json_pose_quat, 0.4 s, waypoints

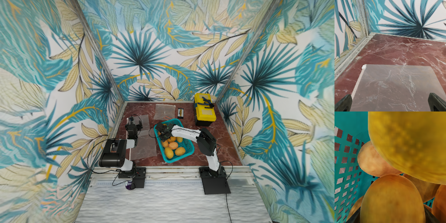R 274 56 66, 30 9 -95, 60 -79 11, 65. L 385 347 119, 92 25 -30, 26 -96 -1, 93. Camera -107 58 905, 62 -2 -78, -1 -100 2
{"right": {"position": [0.274, 0.056, 0.066], "rotation": [0.006, 0.933, 0.323, 0.156], "gripper": 0.065}, "left": {"position": [0.385, 0.347, 0.119], "rotation": [0.081, -0.801, -0.105, -0.584], "gripper": 0.093}}

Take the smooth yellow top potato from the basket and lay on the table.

{"right": {"position": [0.267, 0.050, 0.106], "rotation": [0.006, 0.934, 0.322, 0.156], "gripper": 0.024}}
